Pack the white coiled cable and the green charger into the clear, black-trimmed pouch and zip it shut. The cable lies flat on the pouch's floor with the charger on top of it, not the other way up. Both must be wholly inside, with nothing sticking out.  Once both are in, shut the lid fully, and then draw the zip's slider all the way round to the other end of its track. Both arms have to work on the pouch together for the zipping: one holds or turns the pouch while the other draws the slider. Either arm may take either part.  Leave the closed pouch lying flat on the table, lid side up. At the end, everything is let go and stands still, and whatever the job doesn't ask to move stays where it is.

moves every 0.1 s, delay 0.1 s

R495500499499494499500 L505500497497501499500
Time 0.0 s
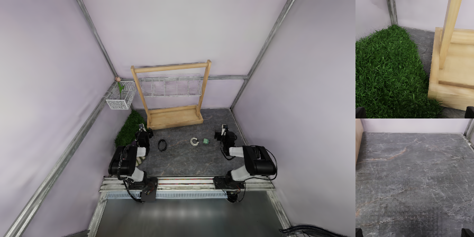C551 R593700371509541591600497491090 L419691370468530590594502533091

R491500497498489499500 L509501493494501498500
R483499495497479497500 L516500488489502497500
R475496493497470497500 L521498484486502495500
R464494491496460495500 L526499479480502494500
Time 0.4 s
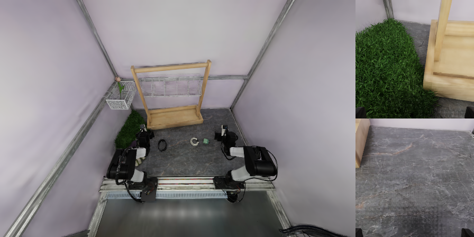C551 R591701370498545589600495504090 L424692367472538588596503529091

R456494490496452495500 L529502475475501493500
R450493489495446495500 L534508468469501492500
R448494485494443495500 L536513460464501492500
R447498480493442495500 L537517453460501492500
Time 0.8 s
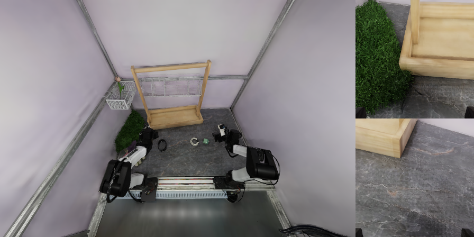C551 R581698370464550579588490547090 L437689362482558580598501521091

R447504474490441496500 L537516449459501492500
R448509468488442496500 L534514449461501492500
R449508464487442497500 L532515450462500493500
R449505460487443498500 L526516453465500495500
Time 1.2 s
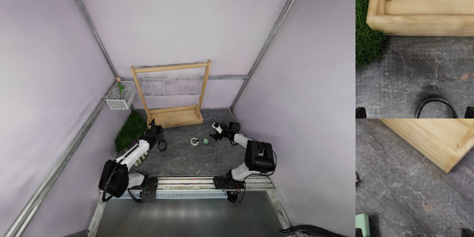C551 R569698369435559547551488585090 L451690352492582557599499515091

R451504457487444498500 L523512458469500495500
R459501457487451500500 L518507464474499496500
R466499457487458500500 L515503470479499497500
R474496460487467501500 L512501475483499498500
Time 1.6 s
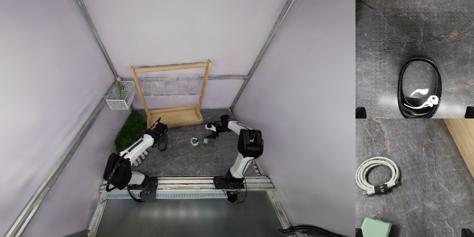C551 R556700365425566507502492600090 L459693343497594535599498513091

R480495465488474501500 L510500479485499498500
R487496471489481501500 L507500483488499499500
R491498475490486500500 L505499487490499499500
R495498479490491500500 L502498490493498500500
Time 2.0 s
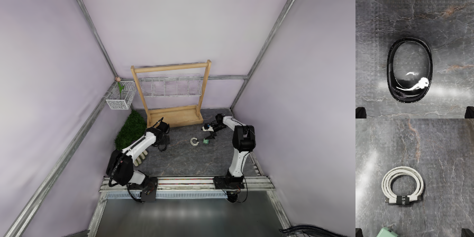C551 R551699360426566488480495598090 L462693339500597525599497512091

R496498483491494500500 L500498493495498500500
R497498486492497500500 L499497495497498501500
R497499487492498501500 L498497496497498501500
R497499487492498501500 L498497496497498501500
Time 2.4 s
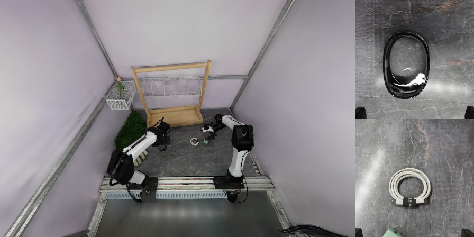C551 R551699359427567485477496597090 L463693338501597523599496512091

R497499488492498501500 L498497497498499501500
R497499488492499501500 L498497497
R497499488492499501500 L498497497
R497499489492499501500 L498497497498498501500
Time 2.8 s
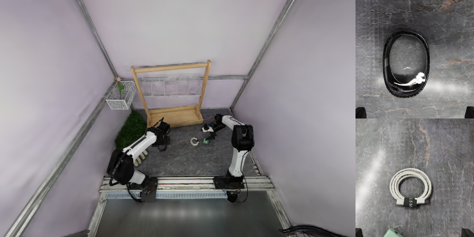C551 R551699359427567484476496597090 L463693338501597523599496512091

R497499489492499501500 L498497497498499501500
R497499489492499501500 L498497497498499501500
R497499489492499501500 L497497497498499502500
R497499489492499501500 L497497497498498502500
R497498490493499501500 L497497497498498502500
R497497492495500501500 L497497497
R498497494497500501500 L497497498
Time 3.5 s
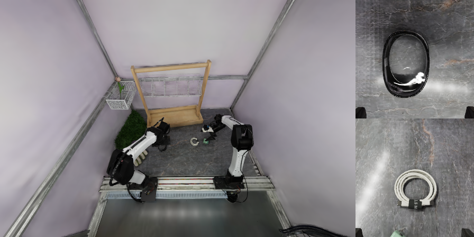C551 R550699357427566480475501597090 L463693338501597523599496512091

R499497496 L497497498
R499497497 L498497497
R499497497 L497497497
R499497497 L497497498
R499497497 L497497498
R499497497 L497497498
R499497497 L497497498
R498497497 L497497498
R498497498 L497497498
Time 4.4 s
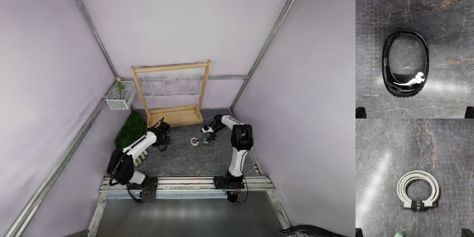C551 R550699356427565480475502597090 L463693338501597522599496513091

R499498498 L497497498
R499498499 L497498498
R499498499 L497500499
R498498499 L498500499
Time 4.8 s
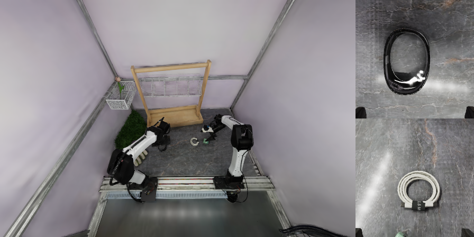C551 R550699356427565480475503597090 L463693337500598521599497514091

R498498499
R499498499
R492504499 L496506504500501499500
R485509498 L494512507500501497500
R473520497 L492522511501502495500
R464529498499503501500 L491532513500503493500
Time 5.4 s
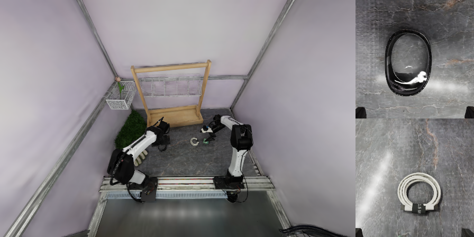C551 R547701355428566478473503596090 L461694339501598521599496515091

R463533501500504501500 L494535512500504492500
R465533505501505502500 L498533512501505492500
R474531509502505502500 L502527510503505494500
R481528510502505502500 L504523507503505495500
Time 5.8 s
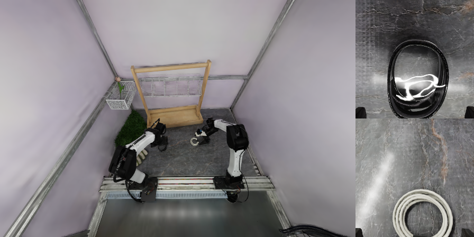C551 R536711352429566477473505596090 L458705341506598519598491515091

R488524509502505502500 L504519505503504496500
R493520507502504503500 L502517503502503497500
R495516506501503503500 L501514502501502498500
R496513505501503503500 L500513501
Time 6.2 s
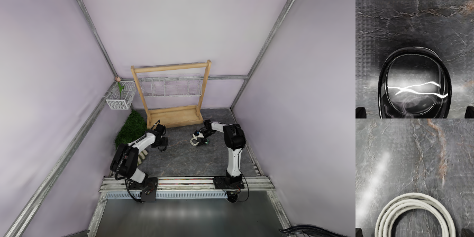C551 R534718354428567479475504597090 L459709342508597521599489513091

R496510503500502503500 L500511500
R496507502500502503500 L499511498
R497506501 L499509498
R498506500 L499507497
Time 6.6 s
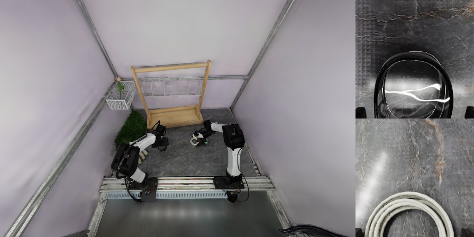C551 R534719355427566480476502597090 L460710343508597522599489513091

R498506500 L499507497
R499506500 L498506497
R499506500 L498506497
R499506499 L498506496
R499506500 L499506496
R499506499 L499506496
R499506500 L499506496
R499506500 L499506496
R499506500 L499506496
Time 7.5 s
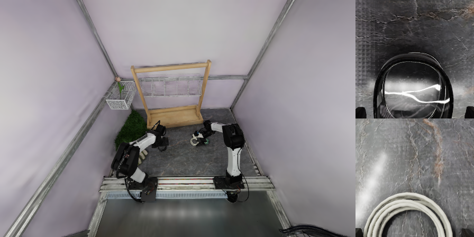C551 R533719355427565480476502597090 L460711343509597522599488513091

R499506500 L498505497
R499506499 L499503499
R500506499
R501506499
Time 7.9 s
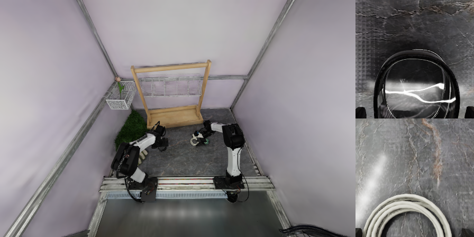C551 R533719355426564481477502597090 L459712342509597521599488512091

R501506499
R501506499
R501506499
R502506499
R502506499
R502506499
R502506499
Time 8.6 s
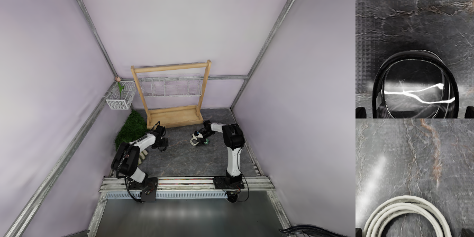C551 R533719355425563481477502597090 L459712342510597521599488511091

R502506499
R502506499
R502506499
R502506499500500497494 L500500500500500500494
R503506499500500497494 L500500500500500500494
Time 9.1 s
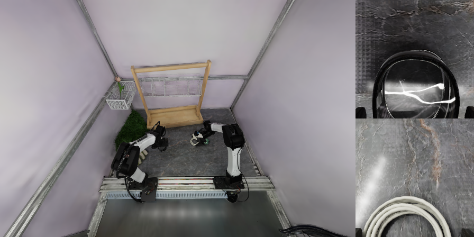C551 R532719355425563481478502597088 L459712342510597521599488511089

R503506499500499497488 L500500500500500500488
R503506499500499497488 L500500500500500500488
R503506499500499497488 L500500500500500500488
R503506499500499496488 L500500500500500500488
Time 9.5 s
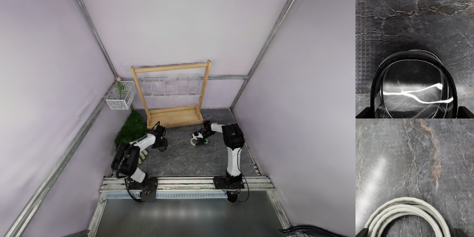C551 R532719355424562481478502597074 L459712342510597521599487511074

R504506499500499496488 L499500500500500500492
R504506500500499496488 L500500500500500500493
R504506499501499496488 L500500500500500500494
R504506499501499496488 L500500500500500500494
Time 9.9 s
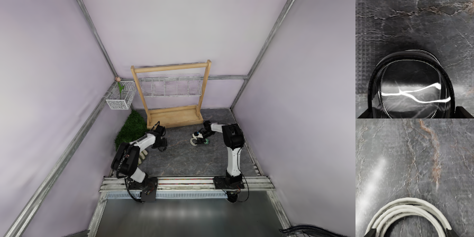C551 R532719355424562481478502597061 L459712342510597521599487511071

R504506500500499496494 L500500500500500500504
R504506500500499496494
R504506500500499496494
R504506500500500496504
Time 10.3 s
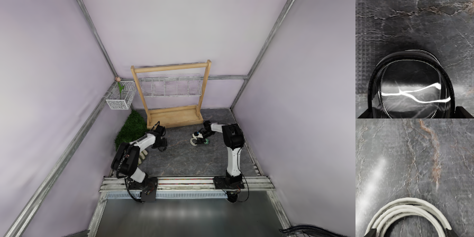C551 R532719355424562481478502597061 L459712342510597521599487511071

R504506500500499496500
R504506499501499496500
R504506500501499496500
R504506500501499496500
R504506500501499496500
R504506500500499496500
R504503500500499496500 L509500500500501500500
R504501500500499496500 L518500500500502500500
R504497500500499496500 L532500500500504500500
R504493500500499496500 L545499501500505499500
R504487499500499496500 L557498502500505492500
R504481500501500496500 L561497501500504487500
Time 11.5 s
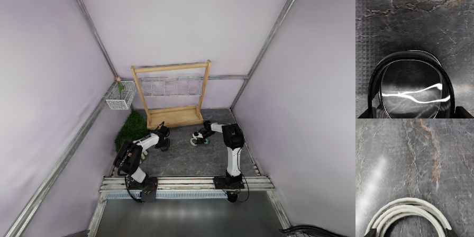C551 R532719355425563481478503597061 L468712343507597522600492504071

R503474499501500497500 L561496501500504480500
R502467500501500497500 L564496501499505474500
R495461498502502499500 L562494501498505467500
R488455498503504500500 L562493500498506461500
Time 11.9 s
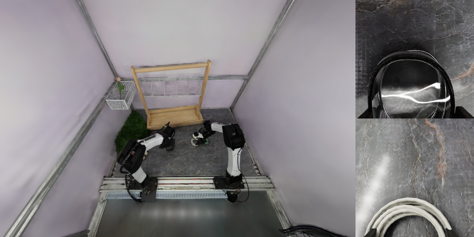C551 R533718353427565479478506597061 L477712343516596523599483502071

R479456494504508502500 L551493498497506456500
R474463490504511502500 L537493495497505455500
R472473490503513502500 L535492494497507451500
R471477496504514502500 L534493493498508451500
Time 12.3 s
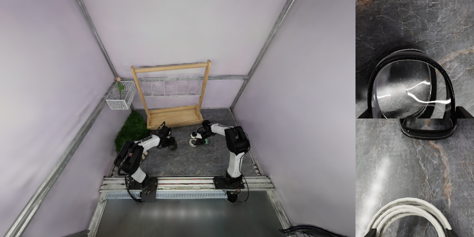C551 R527711347427567483484508598061 L483710345548584525586449503071

R473479503505514503500 L531494492498509452500
R476478506506514504500 L525495489497509455500
R479477509507512504500 L519497487496509458500
R481476509507511505500 L514499485495508462500
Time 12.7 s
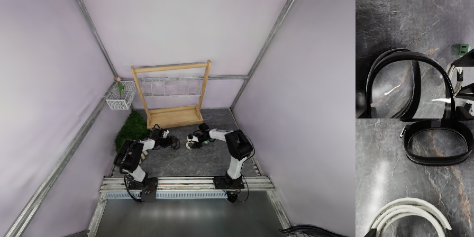C551 R521712342428568489495510599061 L487708347581553526555417498071

R482475511508509505500 L510501485495507467500
R484475509508508505500 L508501485494506471500
R486475510508506505500 L507502485493505476500
R487475510508505505500 L506503486493504480500
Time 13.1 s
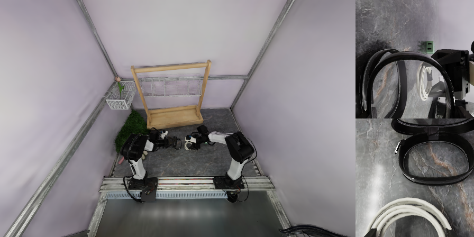C551 R517713341428569495502509600061 L488707347594524523526404494071

R489475510507504505500 L507503486493504487500
R490475509507503505500 L506504487493504493500
R492475509507502505500 L506504487492503497500
R493475509508502505500 L506505487492504498500
